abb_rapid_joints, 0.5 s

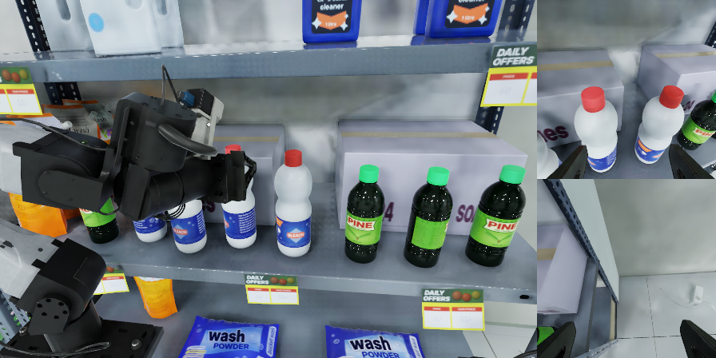R joints -64 92 94 -61 -48 -48, 270 -590 302, 82 0 -58, -3 -100 -4, 92. L joints -77 42 23 -4 -57 -25, 186 117 218, 92 -31 -22, -30 -95 8, 72. Camera -250 -13 410, 89 15 -43, 14 -99 -4
T_ROB_R: MoveAbsJ [-64.4,92.3,93.9,-60.8,-47.9,-47.7], vmax, fine, tool0;
T_ROB_R: g_MoveTo 92.2;
T_ROB_L: MoveAbsJ [-77.2,42.3,22.9,-4.1,-56.6,-24.6], vmax, fine, tool0;
T_ROB_L: g_MoveTo 71.9;

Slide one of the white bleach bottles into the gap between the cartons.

T_ROB_L: MoveAbsJ [-79.6,62.7,21.8,25.9,-61.7,-12.2], vmax, fine, tool0;
T_ROB_L: g_MoveTo 71.0;
